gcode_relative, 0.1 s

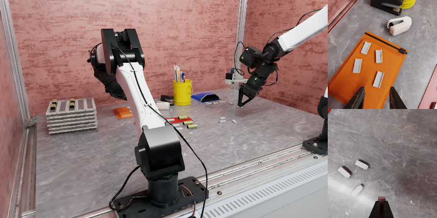R 314 -210 68, 38 20 -90, 45 -89 0, 9. L 562 190 77, 29 -64 -71, -91 -42 0, 37. Camera -370 485 360, 85 -42 -32, -44 -90 0

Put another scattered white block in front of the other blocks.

T1 G91 G1 X0.0 Y5.8 Z-0.2 A-0.1 B0.3 C1.1 S2.6
T2 G91 G1 X0.0 Y0.0 Z0.0 A0.0 B0.0 C0.0 S38.0
